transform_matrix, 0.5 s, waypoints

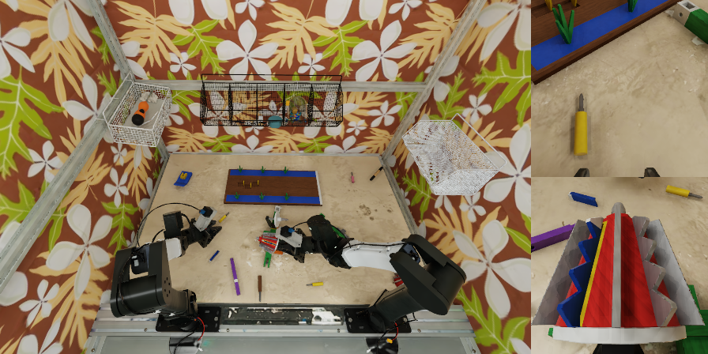R 219 8 70, 16 85 -51, 98 -19 -1, 13. L 308 253 51, 60 -61 -51, -69 -72 5, 34. Camera -109 64 874, 63 0 -78, 0 -100 1
right matrix: 0.105 0.982 0.156 0.219 0.494 -0.188 0.849 0.008 0.863 -0.012 -0.505 0.070; gripper: 0.013
left matrix: 0.403 -0.693 0.598 0.308 -0.324 -0.719 -0.615 0.253 0.856 0.054 -0.515 0.051; gripper: 0.034

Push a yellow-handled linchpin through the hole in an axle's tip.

right matrix: 0.093 0.983 0.159 0.220 0.500 -0.184 0.846 0.011 0.861 0.000 -0.509 0.069; gripper: 0.000
left matrix: 0.393 -0.612 0.687 0.325 -0.309 -0.791 -0.528 0.273 0.866 -0.005 -0.500 0.049; gripper: 0.035
